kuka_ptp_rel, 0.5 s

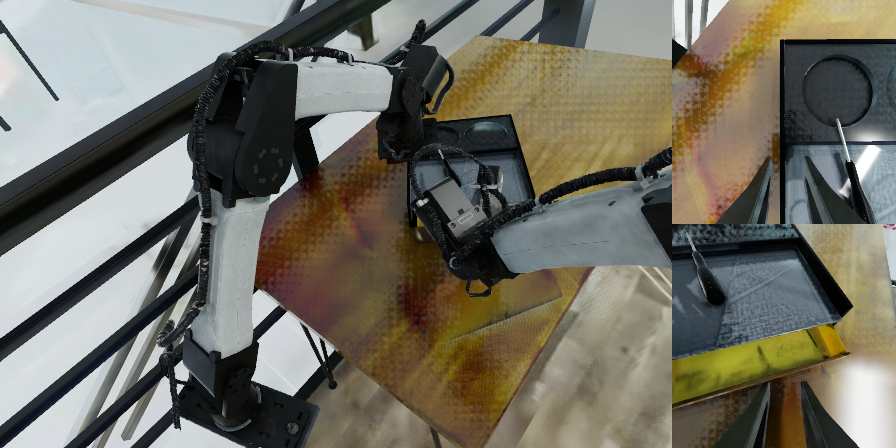R joints 55 128 81 -9 41 40, 381 40 36, 78 -4 -63, 0 -100 6, 30. L joints -17 123 96 -37 -15 -29, 507 204 82, 49 13 -86, 27 -96 1, 30. Camera -91 -2 572, 58 41 -71, 39 -90 -20

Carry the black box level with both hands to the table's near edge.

R: PTP_REL {A1 -3.04, A2 0.14, A3 0.11, A4 3.46, A5 -7.49, A6 -8.16}
R: GRIP(29.8)
L: PTP_REL {A1 -0.01, A2 0.16, A3 -0.94, A4 1.10, A5 0.00, A6 0.00}
